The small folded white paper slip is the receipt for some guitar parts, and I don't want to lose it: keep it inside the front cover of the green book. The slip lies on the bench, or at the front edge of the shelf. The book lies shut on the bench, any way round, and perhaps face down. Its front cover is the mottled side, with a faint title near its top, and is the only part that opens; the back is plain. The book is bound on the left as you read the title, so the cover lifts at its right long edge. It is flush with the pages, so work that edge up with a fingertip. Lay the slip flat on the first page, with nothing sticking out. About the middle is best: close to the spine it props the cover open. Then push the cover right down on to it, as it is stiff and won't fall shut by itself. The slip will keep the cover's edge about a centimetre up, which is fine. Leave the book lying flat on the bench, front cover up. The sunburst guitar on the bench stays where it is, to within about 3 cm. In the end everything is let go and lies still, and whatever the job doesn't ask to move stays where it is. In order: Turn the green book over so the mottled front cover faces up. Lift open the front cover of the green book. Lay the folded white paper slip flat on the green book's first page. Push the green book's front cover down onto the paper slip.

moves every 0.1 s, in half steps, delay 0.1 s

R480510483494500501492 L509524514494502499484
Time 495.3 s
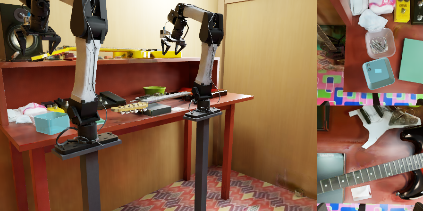C512 R515505619469589534574499567094 L385503499469589535573499568095

R461520466488500499492 L515550530487504495484
R444530451482500498495 L521570542483504494491
R460526461482504498500 L509548531488498497500
R464530462480508497490 L501550529488494499484
R463532458480510497490 L502554533487494501484
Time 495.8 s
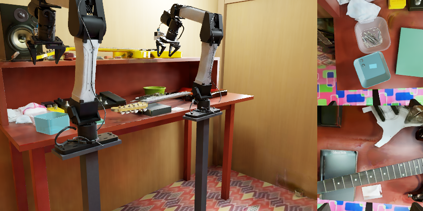C512 R507508613468591527572504569083 L390513504476593528577501564072

R449538447478506497494 L510570542484498498491
R461532458480506497500 L504556534488496499500
R462532460480508497491 L501556531489494502484
R457532457480510497491 L502558533489496502484
R445536446478506497495 L509572539486498499491
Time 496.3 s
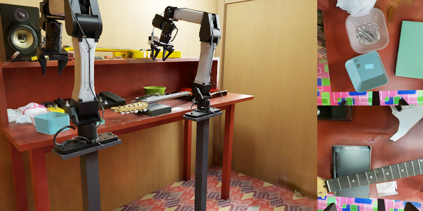C512 R498514604470594518572511568070 L394526511479596519579505562048

R457530459482506498500 L505560532486496499500
R456532461482508498491 L503562532486496499484
R449532455482508500491 L505564530487496501484
R437536446479506501494 L510576533484498498491
R447530456481506502500 L508564527486498499500
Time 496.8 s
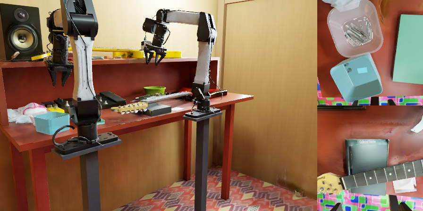C512 R488520595473596508573515567061 L397540518483598509580508559032

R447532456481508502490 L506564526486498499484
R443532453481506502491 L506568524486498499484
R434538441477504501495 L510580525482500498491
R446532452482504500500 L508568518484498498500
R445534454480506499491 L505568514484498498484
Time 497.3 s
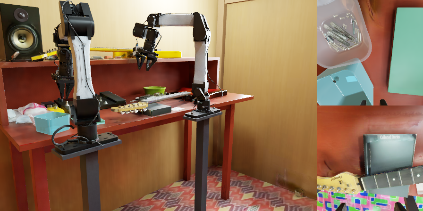C512 R477526587474596498574521564052 L400554523487599499582511556016

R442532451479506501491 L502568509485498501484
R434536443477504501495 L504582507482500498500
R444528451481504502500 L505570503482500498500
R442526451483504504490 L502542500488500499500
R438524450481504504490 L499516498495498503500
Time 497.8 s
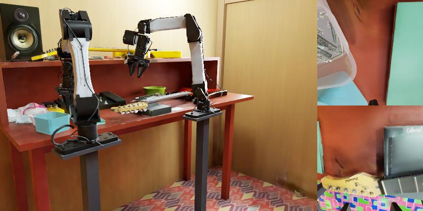C512 R468534578476596488575526560040 L401566526490599491583513554000

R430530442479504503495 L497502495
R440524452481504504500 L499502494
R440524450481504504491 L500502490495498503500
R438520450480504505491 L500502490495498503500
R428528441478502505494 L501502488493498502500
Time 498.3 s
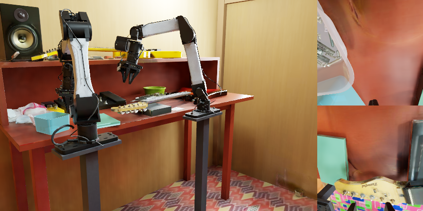C512 R458540570476595479576532556027 L400566526489599492583513554000

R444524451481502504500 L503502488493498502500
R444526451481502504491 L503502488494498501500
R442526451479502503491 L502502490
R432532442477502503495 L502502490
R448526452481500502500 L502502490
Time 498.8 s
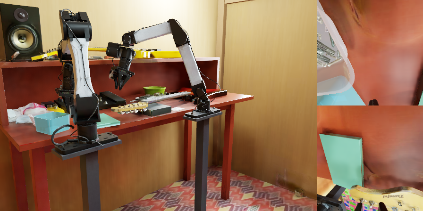C512 R448548561476592469577538552018 L400566526489599492583513554000

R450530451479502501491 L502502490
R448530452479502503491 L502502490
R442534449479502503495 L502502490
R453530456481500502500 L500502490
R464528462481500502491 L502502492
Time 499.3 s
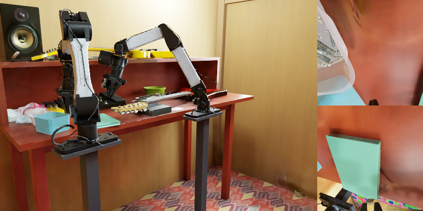C512 R440557554477589460578541547009 L400566526489599492583514554000

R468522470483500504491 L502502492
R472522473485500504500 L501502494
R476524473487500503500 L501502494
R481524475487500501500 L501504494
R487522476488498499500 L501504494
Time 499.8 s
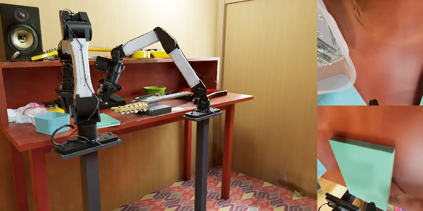C512 R435561552474586455577546544000 L400566526489599491583514554000

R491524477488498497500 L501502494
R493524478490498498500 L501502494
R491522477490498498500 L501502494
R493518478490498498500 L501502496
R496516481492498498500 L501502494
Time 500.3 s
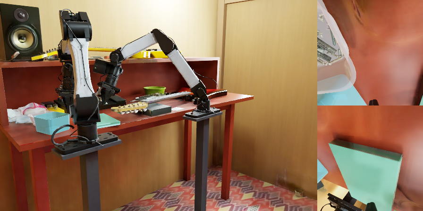C512 R433564550474584452577548542000 L400566526489599491583514554000

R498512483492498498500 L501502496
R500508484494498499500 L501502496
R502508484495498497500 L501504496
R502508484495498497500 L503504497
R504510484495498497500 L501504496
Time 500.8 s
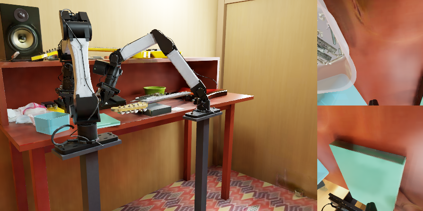C512 R433564550474583452577549542000 L400566526489599491583514554000

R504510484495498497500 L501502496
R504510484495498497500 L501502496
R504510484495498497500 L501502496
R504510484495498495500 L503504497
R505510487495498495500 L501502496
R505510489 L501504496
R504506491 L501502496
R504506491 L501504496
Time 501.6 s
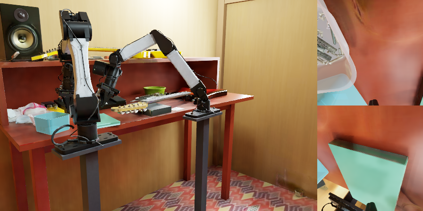C512 R433565549474583450577549541000 L400566526489599491583515554000

R504504491 L502504499
R504506491 L500504498
R504506491 L501504496
R504506493 L500502498
R504504493 L500504498
R504504491 L500502498
R504506491 L500502498
R504506493 L500504498
R504506493
R504506493
R504506491
R511510497 L512504509513496497514
R518512502 L525504523529492493513
R523516508 L535502533544490488523
R526514512497498497500 L539486553557488487513
R521504515 L537476569565488487520
R518498521499496504500 L535478574567488485513
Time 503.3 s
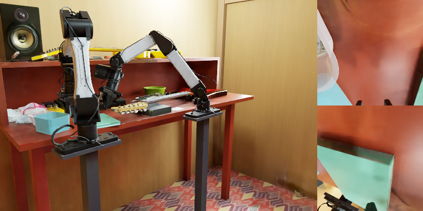C512 R437570549479583449579545541000 L406569526494600505579502561031

R518496521499494504500 L537480575567488485520
R518492519499494506500 L537478575568488484513
R520492517499494506500 L536474579569488486520
R525494516499494504500 L536468583571488486514
R514494512499496506500 L523476574558494489508
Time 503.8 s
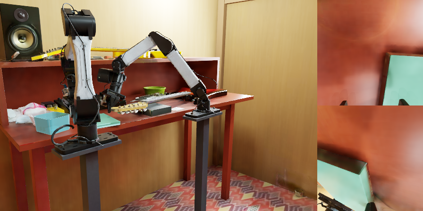C512 R441573552481583448580544542000 L413572531500595531573479565060

R502498507500496508500 L511484564545498494500
R497504503500496510500 L501492554533500498500
R496512501500498508500 L502502542525502500500
R496520501500498508500 L504514534517502498500
R496526501 L505518530515504499500
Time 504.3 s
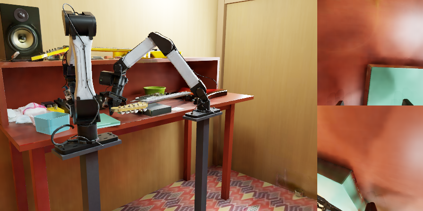C512 R442577553480583448579545542000 L415575536501589545570467563064

R489520495 L510508533515504499500
R482514489 L519504531513504499500
R478510489 L528504529509504498500
R475510486 L529504526507502498500
R475506484500498502500 L529502524508504494500
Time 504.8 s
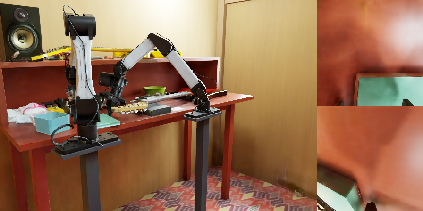C512 R439578552478582447577548542000 L417575541500587550571465561064

R476500482499498506500 L528498521508506492500
R475494484498498510500 L530496522511510488500
R468490480497496514500 L537492525513512487500
R462486487502496519500 L531488532513512487500
R458482494505496522500 L525484539516510485500
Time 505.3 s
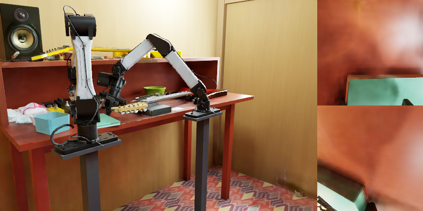C512 R438578552478582447577548542000 L418575541500587550571465561064

R452482505513498530500 L519484548518510486500
R445482515520500536500 L511484558520508484500
R435482530528502544500 L501484570523506483494
R427480540533502549500 L498484576525506483494
R500500500500500500500 L500500500500500500500
R500500500500500500500 L500500500500500500500
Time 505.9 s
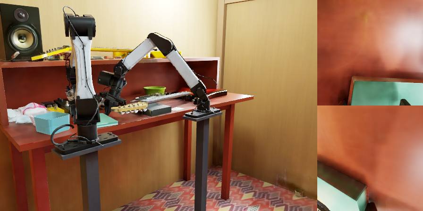C512 R435578554470583453573552544000 L415575543498587549568466565059

R507500496 L505500503
L505500503
L505500503
R502496499 L505494503504502493500
R502494499 L505488503508502485500
R502490499 L506484501509502482495
R502486499 L509478504512504476495
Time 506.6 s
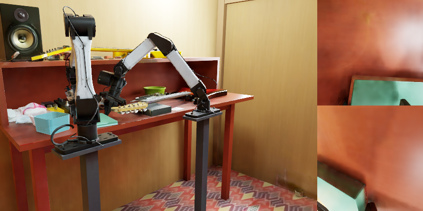C512 R436578554471583452574551544000 L415575543499587549567464565057

R492480492498498501500 L520476511513508479500
R481476487498498508500 L530472520514510483500
R471470483497496512500 L537470525516512485500
R466470479496496516500 L542466531516514485500
R465468483498496516500 L540464532516514485500
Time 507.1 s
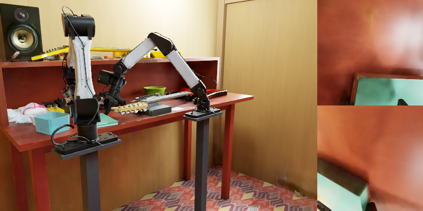C512 R435577554471583452574551544000 L415575542504587550565460565054

R463466485498496518500 L537460534518514486500
R459464492503496521500 L533460541520512486500
R455464499506498524500 L529456548522512485500
R449464508511498530500 L523456557524510485500
R442464517518500535500 L516456568526510486500
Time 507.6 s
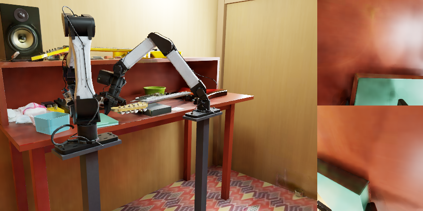C512 R435577554472583453575550544000 L415575542505587549563460566054

R435462530525502541500 L510456579530508487500
R429460536528502546500 L504456585534508486500
R417454552531502551500 L499456590536508486494
R406454566534502554500 L496456594538508487494
R405452568536502556500 L497456598538508487494
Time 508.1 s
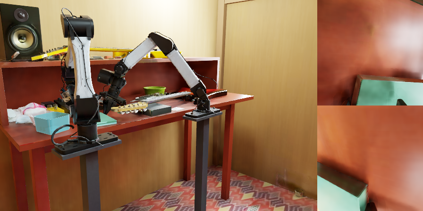C512 R431578560463586465571550548000 L410575547504586551559457568049

R409452560536500554500 L499454597538508487500
R416454550534500554500 L498456592538508489500
R417452544534500554500 L499456590538508489500
R418452542534500554500 L501456591538510489500
R420454542535500552500 L501458591538510489500
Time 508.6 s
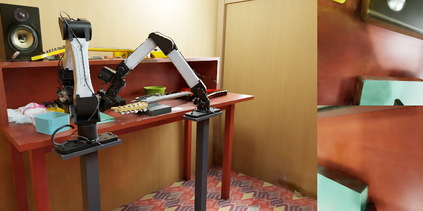C512 R425578569450584479565552555000 L405575554503583556556452568047

R425456537532500547500 L506460584538512489500
R429458530528500544500 L512462577536514488500
R445466524521500534500 L514468561529514491500
R456474520516500527500 L512472550524512494500
R480482530512500519500 L497478528520510495500
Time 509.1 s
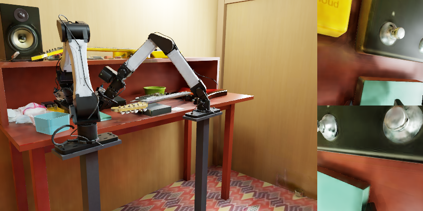C512 R420577577440580493561550562000 L400575561501579562553447566046

R503490546511502515500 L477484509517506496500
R517490523499498512500 L494484492517506498495
R532488497486494507500 L513486481516506502495
R543488475477492503500 L532486469515508506500
R549490460471490499500 L541486458513508507500
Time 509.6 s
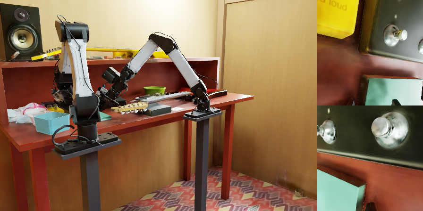C512 R423578577436576489556556561000 L401575558502575566552443564042

R549488452467488500500 L541486458511506507500
R545488451467488500500 L537488466511506507500
R537488458473490500500 L531488475509506506500
R524494471482494500500 L519494490509504504500
R512500482490498500500 L512500501507504504500
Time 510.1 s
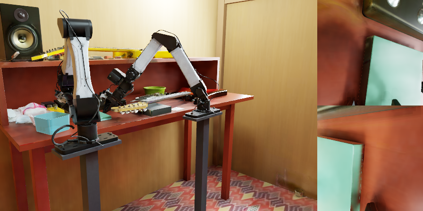C512 R429578570438573472553566554000 L407575550502573568554442561041

R506506491 L509506506505504503500
R504512493 L511512507
R503512495 L509512506
R498510491 L513512507
R495510486 L518510509
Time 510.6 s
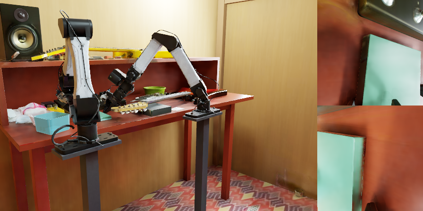C512 R430578569438573471553567552000 L407575551501572570556442559041

R495510488 L517510506
R491510486 L521510507
R486508488 L524510510
R488508491 L523510508
R491510494 L521510507501504494500
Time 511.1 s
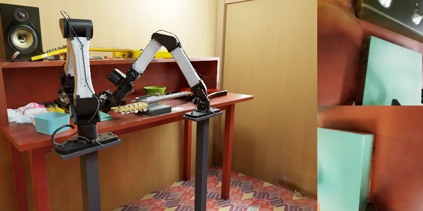C512 R429578567438572470553567552000 L408575552498572570556443560041

R491508496 L521510505501506494500
R491508494 L521510505501506494500
R491510494 L521510505501508496500
R493508494 L521510505501508496500
R491508496 L521510505501508496500
R491508494 L521510505501508496500
R493508494 L521510505501508496500
R488506491501498504500 L529508509503510495500
R485504486501496506500 L536508511504512493500
R480502481500494508500 L542506514506514491500
R477500478500492510500 L550504516509518490500
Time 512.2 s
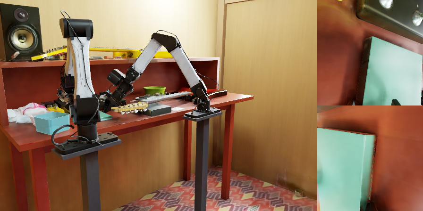C512 R429578567438572470553567551000 L408575552497572569555443561041

R474498473499492514500 L557504520509520490500
R469494468498490516500 L565502522511522488500
R469494468498490516500 L565500522509522488500
R469492468498490516500 L565498522510524486500
R469492468498490516500 L565496520510524486500
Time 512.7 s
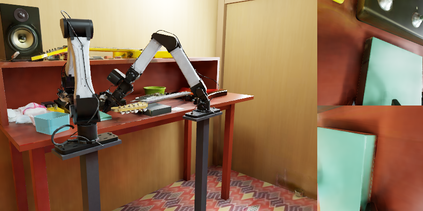C512 R429578567438572470553567551000 L408575552495571570556444561041

R469492468498490516500 L567494520510524486500
R469488468498490516500 L565486520510524484500
R467484467498490516500 L563478519510524484500
R469486468498490516500 L565472520510524484500
R470486470498490516500 L565466520510524484500
R470486470499490514500 L567456520510524484500
R472488471499490514500 L567446522510526484500
R474488473499490514500 L565436528512524486500
R474488473499490514500 L561428535515524487500
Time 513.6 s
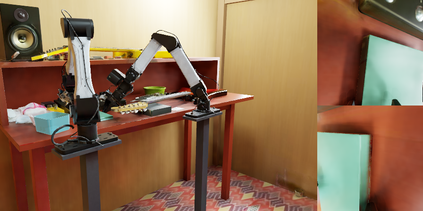C512 R429578567438572470553567551000 L410575550497575566554446564042

R475490475499490514500 L558420541521524489500
R477490476499492512500 L554410548523522489500
R479490476499492512500 L553402554527522492500
R480492479499492512500 L549396559529520493500
R482492479499492512500 L546392565532520493500
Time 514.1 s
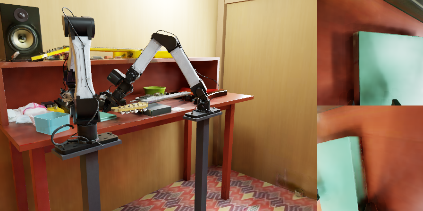C512 R429578567438572470553568551000 L414574547501581558553450569042

R482492481499492512500 L545390569534520494500
R484494482500492510500 L546386575536518496500
R485494484500492510500 L545384579538518497500
R488496483500492510500 L546384581538518497500
R488496483500492510500 L545384585540518495500
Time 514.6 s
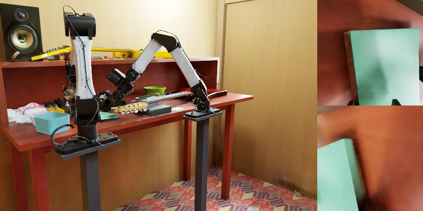C512 R428578568437572470553567551000 L417571546502584553552454572042

R491494479500492510500 L545386585540518497500
R491494477498490508500 L545386587542516498500
R492494475498490508500 L539390586544516498500
R494494476498490508500 L537390587544516496500
R494494474498490508500 L536390591546516497500
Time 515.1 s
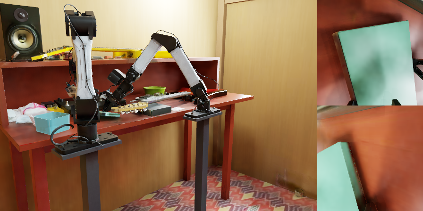C512 R428578570437572472554567551000 L420568547502587550552457573042

R494494474498490508500 L534392590546516497500
R494496472498490508500 L533392592548516499500
R496496472497490505500 L535392595548516499500
R494496472497490505500 L535392595548516499500
R496496472497490505500 L533394592550516498500
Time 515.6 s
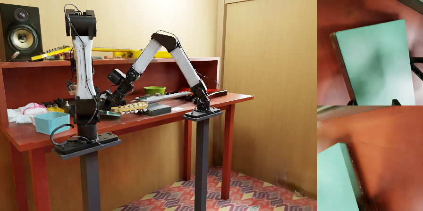C512 R428578570436572472554567551000 L420566547500588548552459575042

R496496472497490505500 L536394597550516496500
R496496472497490505500 L534394597550516496500
R497496470497490505500 L534394597550518496500
R495496470497488505500 L535396595552518496500
R497496470497488505500 L536394597552518496500
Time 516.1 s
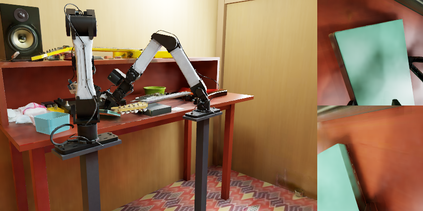C512 R428578570436572472554567551000 L421565547499588547552460576042

R497496470497488505500 L536396597552518496500
R497496470497490505500 L536396597552518496500
R497496468497490505500 L534396597553518494500
R495496468497490505500 L534396597553518494500
R495496468497490505500 L534396597553518494500
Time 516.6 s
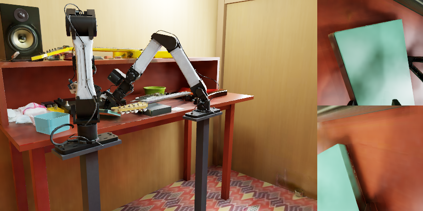C512 R428578570436572472554567551000 L421565548498588547552461576042

R495496468497490505500 L534396597553518494500
R497496468497490505500 L534396597553520494500
R495496468497490505500 L534396597553520494500
R495496468497490505500 L534396597553520494500
R495496468497490505500 L534398597552520496500
R495496468497490505500 L534398597552520496500
R497496468497490505500 L537394602552518496500
R497496468497490505500 L537394602552518496500
R497498468497490505500 L537394602553518494500
R497498468497490505500 L536398599553520494500
R497496468497488505500 L536398599553520494500
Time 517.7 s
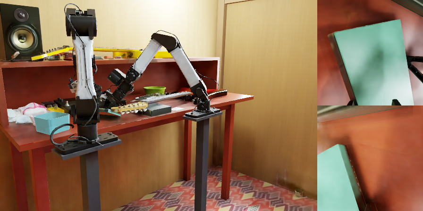C512 R428578571436572472554567551000 L421565548498589546552461576042

R497498468497490505500 L536398599555520495500
R497498468497490505500 L536398599555520495500
R497496468497490505500 L536398599555520495500
R497496468497490505500 L536400599553520494500
R497496468497490505500 L536398599555520495500
R497498468497488505500 L536398599555520495500
R497498468497488505500 L536398599555520495500
R497498468497490505500 L536400599555520495500
R497498468497490505500 L536400599555520495500
R500500500500500500500 L500500500500500500500
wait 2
L502496507
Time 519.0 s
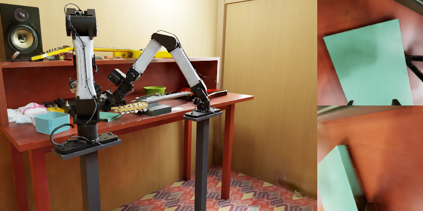C512 R428578570436572472554567551000 L422565547498589546552462577042

L502494507
L502494509
L502494509
R504496499497492497500 L509500496510500492500
R511494498495486495500 L516506483516500483500
R516490500494480492500 L521510472524498477500
R519488498492476492500 L524492479533498475500
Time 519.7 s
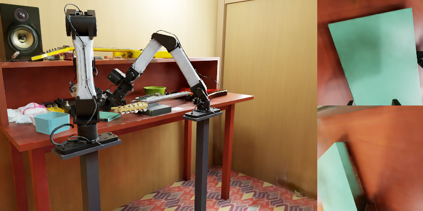C512 R429577570439573468553567552000 L424571541503590544549461578042

R513492499493480496500 L513484507533500481500
R510496500497486497500 L507488529530502489500
R506500501498492500500 L503498540524502495500
R501498504 L502514533519502498500
R495496505 L504510534515502497500
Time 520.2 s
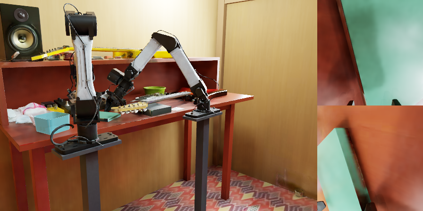C512 R432577568444574462551567554000 L426574540508585552544451575042

R493496502 L505498538515502499500
R492494492499496504500 L507478549519504498500
R492492484497494503500 L509472549519506498500
R491490479495492505500 L508466551521506499500
R489488470493490504500 L508460553523506499500
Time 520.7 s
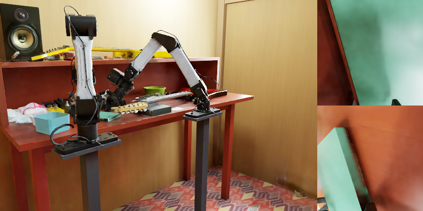C512 R432577568444574461551567554000 L426575543508584554544449574042

R488488472494492507500 L502460552523506499500
R486488474494492507500 L497456553523508499500
R483486477496494509500 L488458559525510500500
R480486481496496509500 L478458565525512498500
R475484486497498512500 L460458579529516499500
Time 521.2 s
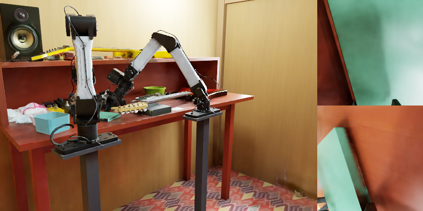C512 R431577569444574462552567554000 L426575543510585552542449575042

R472484487497498512500 L444458587531518499500
R473484485497498512500 L444460587534520504500
R473482483497498514500 L456460580534522504500
R500500500500500500500 L500500500500500500500
L500500500
